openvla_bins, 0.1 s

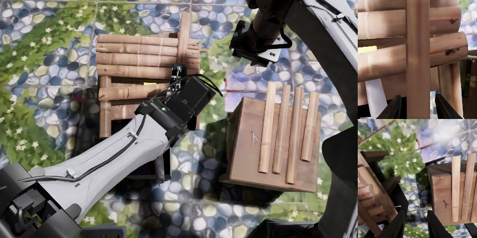R 163 -145 607, -1 20 98, 94 35 -6, 33. L -7 -26 658, 3 -20 98, 100 10 -1, 48. Camera 943, 1 -28 -96

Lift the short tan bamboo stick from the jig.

128 128 128 128 128 128 88 128 128 128 129 127 127 132
